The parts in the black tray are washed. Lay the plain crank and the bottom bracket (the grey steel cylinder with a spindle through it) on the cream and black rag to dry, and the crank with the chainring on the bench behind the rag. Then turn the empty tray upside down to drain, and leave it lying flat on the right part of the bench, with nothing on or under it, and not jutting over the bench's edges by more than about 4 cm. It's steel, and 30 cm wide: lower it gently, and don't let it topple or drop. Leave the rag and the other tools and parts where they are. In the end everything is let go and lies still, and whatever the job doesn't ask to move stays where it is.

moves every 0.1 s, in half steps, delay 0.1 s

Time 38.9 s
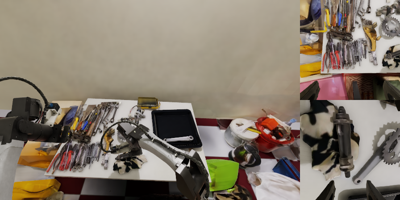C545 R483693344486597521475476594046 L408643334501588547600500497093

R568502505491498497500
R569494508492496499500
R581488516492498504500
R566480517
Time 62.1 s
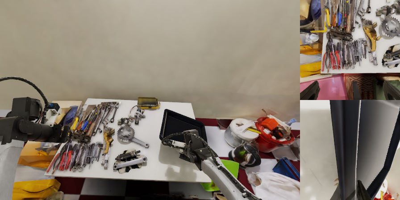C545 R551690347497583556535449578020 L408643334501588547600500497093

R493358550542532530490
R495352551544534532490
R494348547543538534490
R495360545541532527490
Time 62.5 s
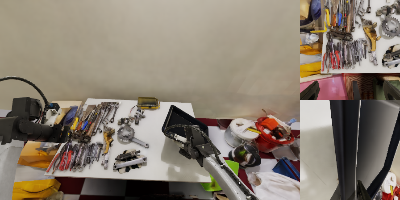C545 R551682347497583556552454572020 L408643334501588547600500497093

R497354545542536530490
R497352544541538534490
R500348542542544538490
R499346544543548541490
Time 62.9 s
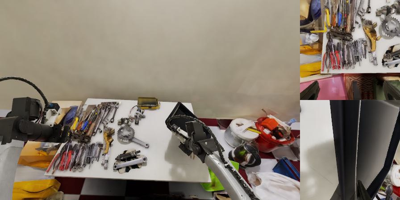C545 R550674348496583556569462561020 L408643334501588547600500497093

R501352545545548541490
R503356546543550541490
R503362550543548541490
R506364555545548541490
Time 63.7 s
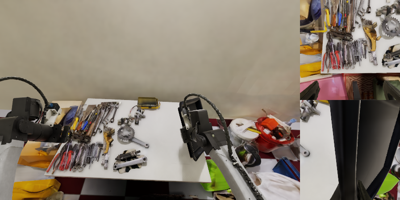C545 R549656353494577563597489522020 L408643334501588547600500497093

R517366572553546542490
R519364577555546543490
R516372569555536530490
R513370570557534531490
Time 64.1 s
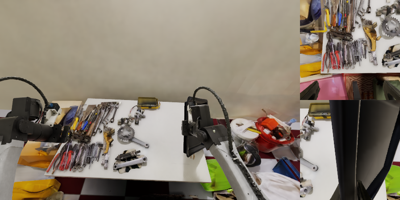C545 R550652357495575566600506501020 L408643334501588547600500497093

R514364575560536534490
R516368569558530527490
R514366573561532532490
R514368575561532537490
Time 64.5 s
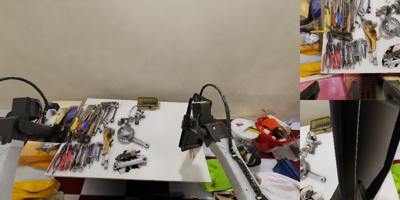C545 R551649362495570571598518488020 L408643334501588547600500497093

R514368579561536543490
R514370581562536547490
R510376580560536551490
R507380577559534555490
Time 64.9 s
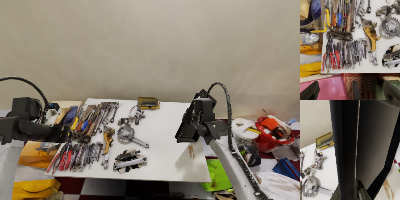C545 R553644369498562578591534475020 L408643334501588547600500497093

R504388573558532557490
R502396571555530560490
R502408566553528559490
R501416562553528561490
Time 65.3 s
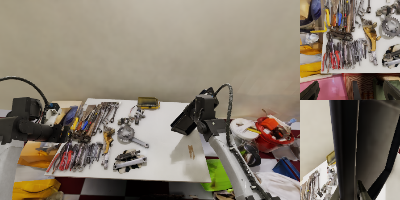C545 R555640377500553585576556466020 L408643334501588547600500497093

R501428556551526560490
R502438554549524560490
R503450550545524558490
R503458546542522560490
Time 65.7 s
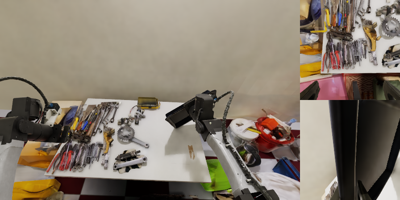C545 R555639383499543590553577464020 L408643334501588547600500497093

R503468539541522559490
R502474535538520560490
R503478529536518555490
R502480524532516552490
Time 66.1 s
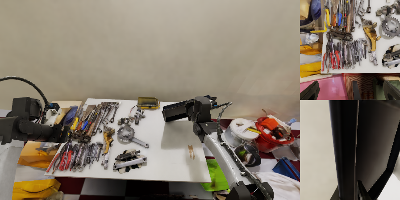C545 R555643387500536593526590465020 L408643334501588547600500497093

R502476518531514543490
R502470513530512536490
R500482511527508525490
R501492509527506514490
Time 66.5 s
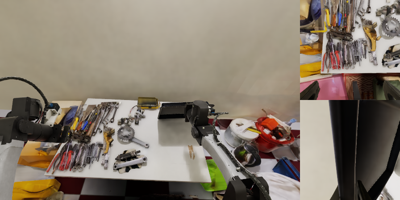C545 R555649389500534594505594466020 L408643334501588547600500497093

R501484509525504507490
R501490509523504502490
R502498507519502500490
R502506505517504500490
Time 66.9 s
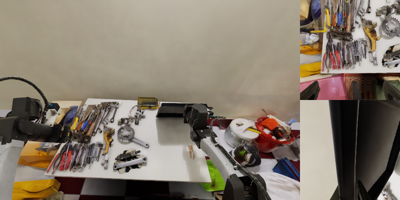C545 R555652389500529596500596471020 L408643334501588547600500497093

R502510505515504501490
R502512505511504500490
R501516503508502501490
R502518501506502500490
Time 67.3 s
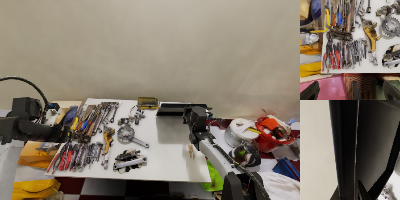C545 R555653390500525597500597475020 L408643334501588547600500497093

R503522499
R503526499
R503526499
R503524499
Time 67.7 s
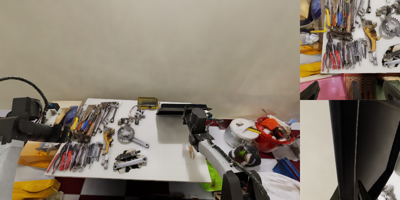C545 R555654390499522598500598478020 L408643334501588547600500497093

R503524499
R503522497
R503522497
R503522497
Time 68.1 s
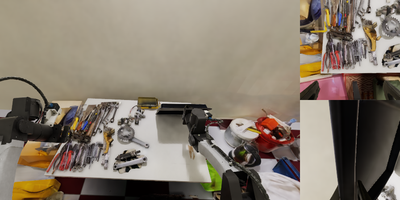C545 R555655390499521598500598479020 L408643334501588547600500497093

R503522497
R503520497
R503518497
R503518499494502500490
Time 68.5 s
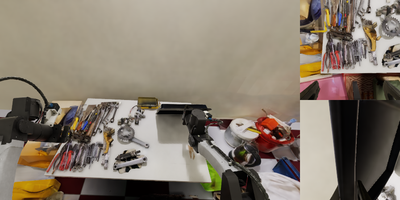C545 R555655390499520598500598480020 L408643334501588547600500497093

R503516499494502500490
R501516498494502500490
R501516498494502500490
R501516498494502500490
R503516499494502500490
R503516499494502500490
R501514498
R503514499
R503514499
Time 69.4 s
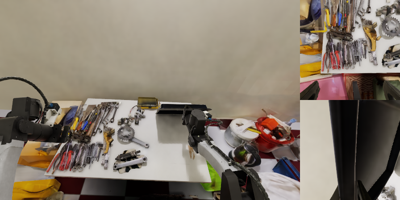C545 R555655390500520598500598480020 L408643334501588547600500497093

R503510499
R503510499
R503510499
R503510499
R503510499
R503510499
R503510499
R503510499
R501510498
R501510498
R501510498498500499514
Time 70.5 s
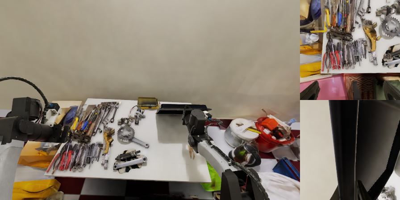C545 R555655390500520598500598480020 L408643334501588547600500497093

R501510498498500499513
R499506497498500499511
R495446509521498501500
R492372523545496503500
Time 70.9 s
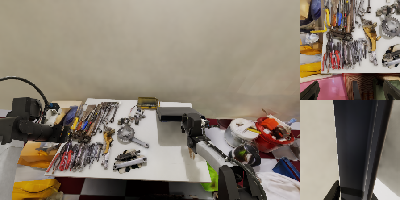C545 R556675386503544590501590456032 L408643334501588547600500497093

R493350531556496503500
R491350531556496503500
R491356531554496504500
R493366521545496503500
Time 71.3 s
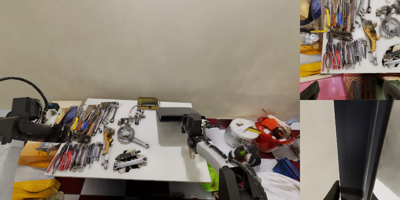C545 R556672386502541591501591459032 L408643334501588547600500497093

R493392508535498504500
R494430487520498503521
R496462471508498503521
R493498453499498502529
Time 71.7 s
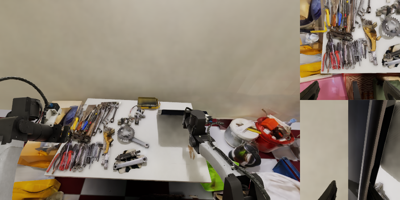C545 R556659386502532595500595468047 L408643334501588547600500497093

R491524442493498502518
R489556435489498502519
R490574439484500503510
R493584447486502504505
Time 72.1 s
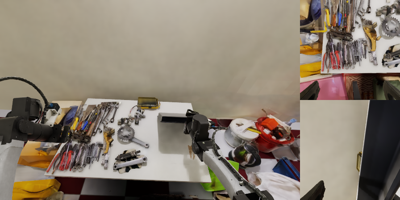C545 R556661376500537593501593463077 L408643334501588547600500497093

R495588454488502504500
R497572467492504504500
R497572473494504504500
R495572477494504504500
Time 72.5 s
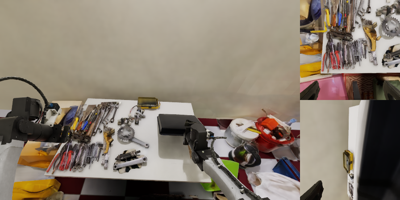C545 R556673367500547588502588453080 L408643334501588547600500497093

R495570479496504505500
R496576482494504504500
R495578483494504504500
R496574488496504505500
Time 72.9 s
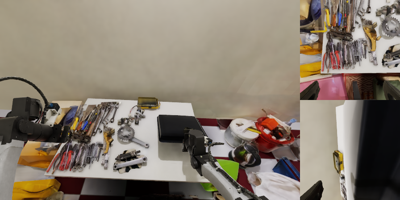C545 R556683362500553585501585447080 L408643334501588547600500497093

R497586490494502504500
R496588492495502502500
R496578494495502502500
R495566496
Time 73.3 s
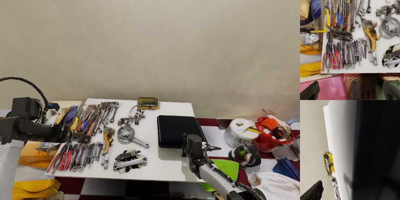C545 R556694359501559581501581441080 L408643334501588547600500497093

R494554500505502504500
R493550502505502504500
R494546500505502504500
R495532502505502504500
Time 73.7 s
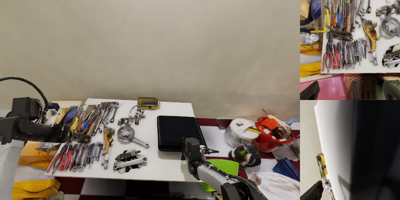C545 R556701358501561579501579439080 L408643334501588547600500497093

R495528502507502505500
R496530501507502505500
R494536498505502504500
R495540496
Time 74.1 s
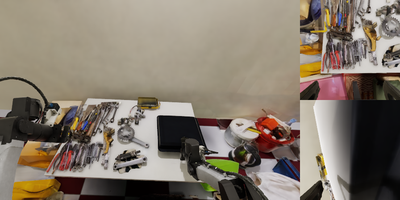C545 R556703358501560580500580440080 L408643334501588547600500497093

R495538496
R495532496
R497524497
R496520499
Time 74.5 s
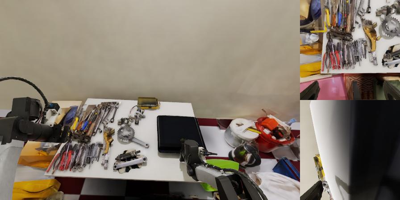C545 R556706358501561580500580439080 L408643334501588547600500497093

R496520499
R495520496
R495522496
R497516497
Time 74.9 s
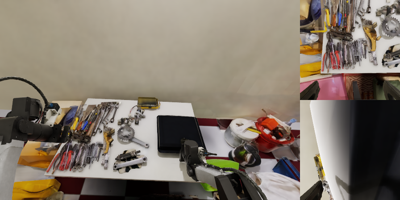C545 R555707358500560580500580440080 L408643334501588547600500497093

R499506502
R501496504
R501496503
hold
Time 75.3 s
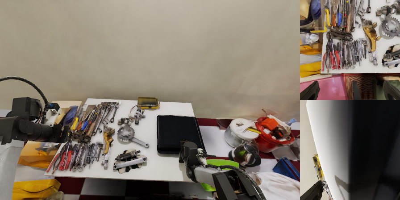C545 R555709357500560580499580440080 L408643334501588547600500497093

hold
hold
hold
R500498494
R499498485
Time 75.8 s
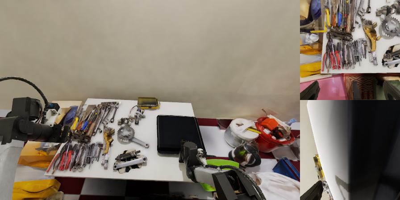C545 R555709357500559581499581441080 L408643334501588547600500497093

R500498477
R500498470
R499498466
R499498466
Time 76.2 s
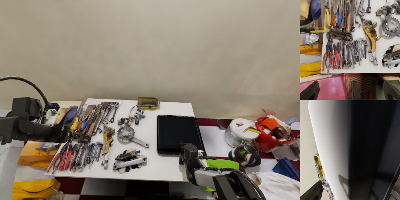C545 R555709354501558581499581442080 L408643334501588547600500497093

R501498462
R502498458
R501492449
R502488441
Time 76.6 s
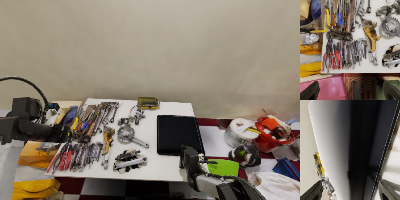C545 R555707349500557582499582443080 L408643334501588547600500497093

R503486437492500499500
R506488436484502497500
R509484446479502495500
R509484452474500495500
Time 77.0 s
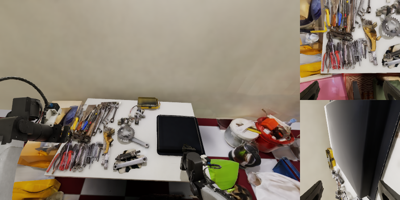C545 R554697344499549587497587451080 L408643334501588547600500497093

R509476463472500494500
R508464467474500495500
R506456464474500495500
R507450462475500493500
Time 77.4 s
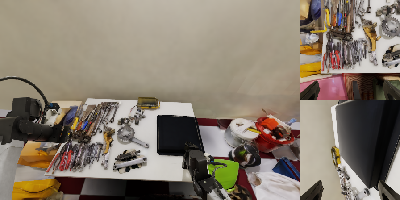C545 R554685343499549587497587451080 L408643334501588547600500497093

R506480464475500493500
R508512467475500493500
R508542467472500494500
R506540472476498496500
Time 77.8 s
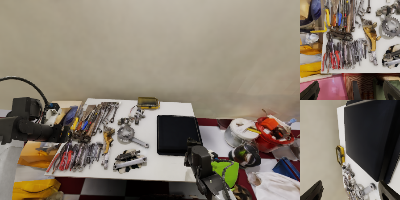C545 R554676341500551586497586449080 L408643334501588547600500497093

R504532476480498497500
R503526480484498497500
R502522484486498497500
R500514487490498499500
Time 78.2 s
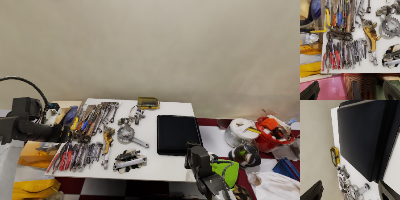C545 R555679339501555583499583445080 L408643334501588547600500497093

R499508491494498500500
R499502496
hold
R499496502
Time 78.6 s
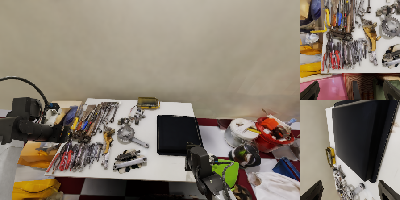C545 R555681338501559581500581441080 L408643334501588547600500497093

R499496502
hold
hold
hold
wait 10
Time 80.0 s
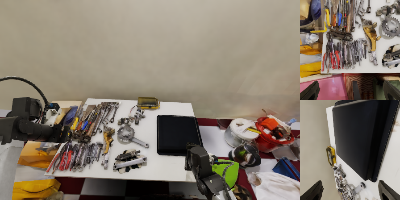C545 R555681338500558581499581442080 L408643334501588547600500497093

hold
hold
hold
hold
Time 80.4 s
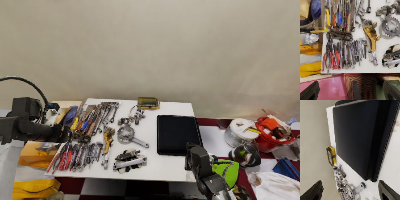C545 R555681338500558581499581442080 L408643334501588547600500497093

done
